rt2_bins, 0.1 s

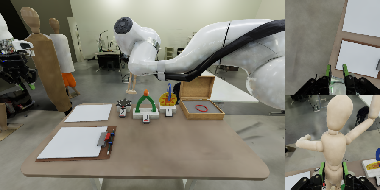R 651 60 386, 82 -5 -57, -12 -99 -8, 39. L 412 559 323, 17 6 -98, 32 -95 0, 26. Camera -87 5 555, 89 0 -46, 1 -100 1

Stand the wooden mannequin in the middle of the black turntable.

0 138 144 118 123 115 123 254 128 128 128 128 128 128 172
